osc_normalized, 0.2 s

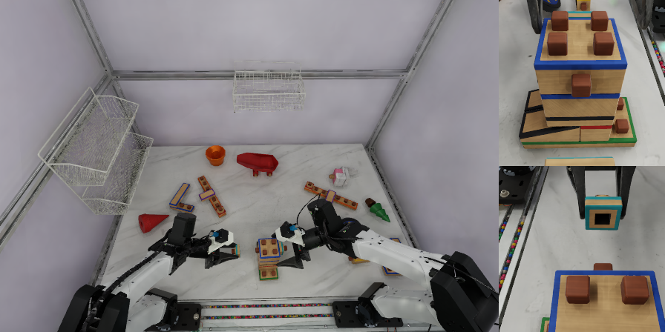R 161 -34 131, -9 87 -49, 100 9 -3, 87. L 165 101 111, 4 -93 -38, -100 -5 1, 30. Camera -127 62 878, 65 -1 -76, -2 -100 0

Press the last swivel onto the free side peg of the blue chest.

[0.000, 0.017, -0.022, 0.003, 0.001, 0.002, -0.85, 0.009, 0.000, 0.007, -0.003, -0.004, 0.000, 1.00]
